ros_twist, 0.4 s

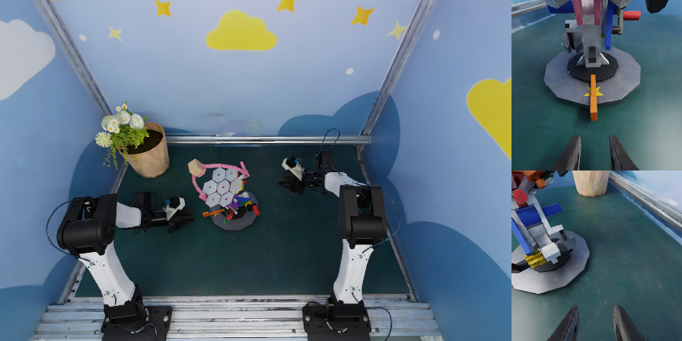R 460 -163 123, 31 85 -43, 94 -35 -1, 30. L 343 192 46, 30 -89 -34, -95 -32 1, 28. Camera -122 -54 889, 63 0 -77, 0 -100 0

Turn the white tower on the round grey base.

finished: true
